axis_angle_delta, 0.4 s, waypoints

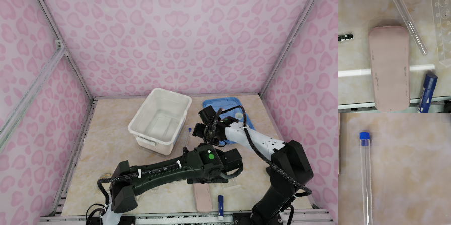R 362 -113 113, 40 15 -90, -32 -90 -29, 80. L 135 -84 175, 18 -10 -98, -3 -99 10, 94. Camera -112 52 885, 63 0 -77, -2 -100 -2

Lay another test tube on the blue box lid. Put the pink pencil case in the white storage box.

right position: -0.9 2.2 1.9; rotation: 0.82 -0.57 0.02 3.1
left position: -2.0 0.5 -1.4; rotation: 0.90 -0.06 0.44 4.9; gripper: 9.5
